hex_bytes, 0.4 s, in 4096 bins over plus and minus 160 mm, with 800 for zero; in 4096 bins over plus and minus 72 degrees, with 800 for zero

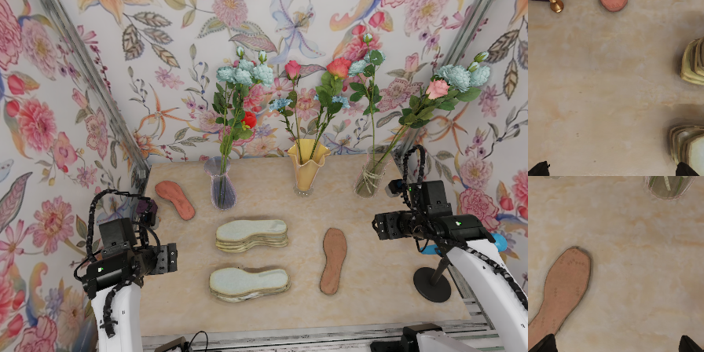R 338 663 388, -9 83 55, 99 0 16, 78. L -292 671 299, -2 85 53, 100 -2 8, 80. Camera 883, -2 76 65, 100 2 0

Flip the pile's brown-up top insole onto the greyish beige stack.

7F98008078008008002A08177AF80581980D7DB23A
